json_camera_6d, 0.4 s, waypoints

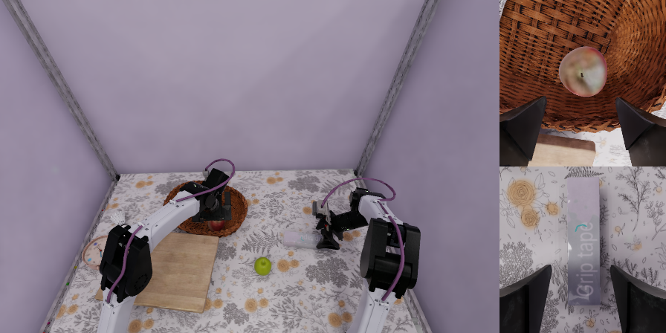R 245 248 898, -75 39 54, 16 -69 71, 69. L -133 192 929, -2 29 96, 100 -3 3, 81. Camera 885, -1 -71 -71
{"right": {"position": [0.245, 0.248, 0.898], "rotation": [-0.646, -0.615, -0.452, 0.159, -0.688, 0.708], "gripper": 0.069}, "left": {"position": [-0.133, 0.192, 0.929], "rotation": [-0.038, -0.957, 0.287, 0.999, -0.031, 0.031], "gripper": 0.081}}

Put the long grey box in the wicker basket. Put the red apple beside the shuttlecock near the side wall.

{"right": {"position": [0.211, 0.278, 0.939], "rotation": [-0.646, -0.614, -0.453, 0.158, -0.689, 0.707], "gripper": 0.068}, "left": {"position": [-0.127, 0.220, 0.991], "rotation": [-0.038, -0.957, 0.287, 0.999, -0.031, 0.028], "gripper": 0.081}}
